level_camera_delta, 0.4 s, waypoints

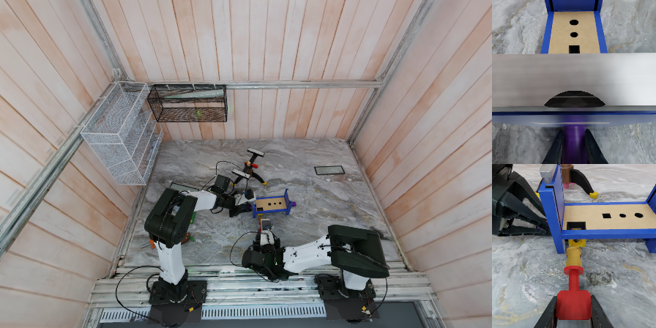R 66 838 317, -10 48 87, 99 2 10, 30. L 9 853 434, 78 62 8, 10 0 -100, 20. Camera 880, 0 78 63, 100 0 0

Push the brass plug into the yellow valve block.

R502516510503501499487 L499500500500500500487
